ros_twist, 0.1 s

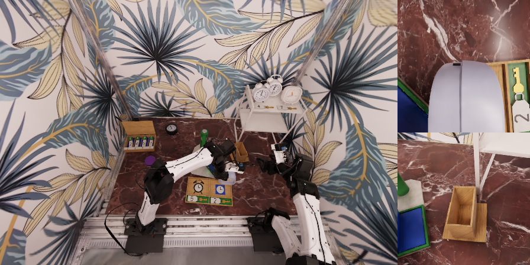R 269 -294 216, 81 32 -50, 30 -95 -12, 77. L 213 -94 132, -12 -39 -91, -98 16 6, 39. Camera -94 68 887, 62 -3 -79, -1 -100 3

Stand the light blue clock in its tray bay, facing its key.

right_twist: {linear: {x: 0.004, y: 0.011, z: 0.019}, angular: {x: 0.03, y: -0.05, z: 0.02}}
right_gripper: {position: 0.078}
left_twist: {linear: {x: -0.003, y: 0.005, z: -0.128}, angular: {x: 0.23, y: 0.23, z: 0.04}}
left_gripper: {position: 0.024}
